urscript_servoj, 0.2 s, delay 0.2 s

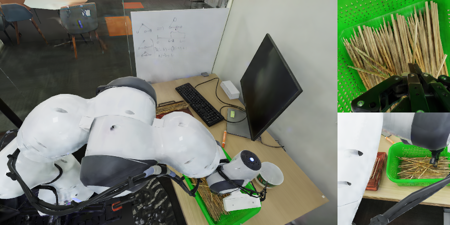R joints -33 44 15 -107 -21 148 -84, 594 -194 70, -1 -1 -100, -98 20 0, 3. Camera 249 -327 875, 25 62 -74, 95 -31 6
servoj([-0.5821, 0.7693, 0.2612, -1.8654, -0.3642, 2.5844, -1.4715])
rq_move(246)

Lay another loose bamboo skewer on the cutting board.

servoj([-0.5835, 0.7629, 0.2617, -1.8741, -0.3644, 2.5873, -1.4712])
rq_move(255)
